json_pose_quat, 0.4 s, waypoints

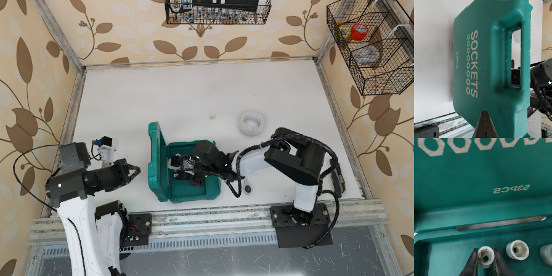R 161 112 40, 5 81 -58, 100 -7 -1, 16. L 123 223 200, 45 -58 -68, 3 -75 66, 0. Camera -175 31 917, 49 -3 -87, -6 -100 0
{"right": {"position": [0.161, 0.112, 0.040], "rotation": [0.316, -0.652, -0.604, -0.333], "gripper": 0.016}, "left": {"position": [0.123, 0.223, 0.200], "rotation": [0.341, 0.911, 0.096, 0.210], "gripper": 0.000}}

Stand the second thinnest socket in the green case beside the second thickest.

{"right": {"position": [0.160, 0.112, 0.026], "rotation": [0.314, -0.652, -0.605, -0.332], "gripper": 0.011}, "left": {"rotation": [0.342, 0.911, 0.096, 0.209]}}
